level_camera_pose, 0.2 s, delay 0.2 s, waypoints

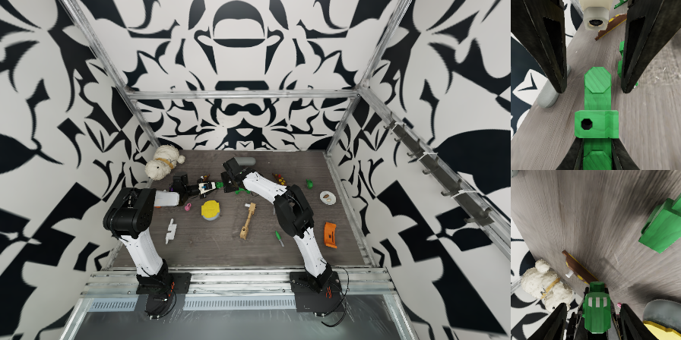R -158 704 476, -52 77 37, 22 54 -81, 51. L -210 736 480, 82 35 45, 23 53 -82, 22. Camera 801, 0 78 63, 100 -1 0
R461676369448577537522554419051 L448684370582535545523553418022

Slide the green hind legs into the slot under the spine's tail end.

R461676369448577537522554419000 L448684370582535545522554419000
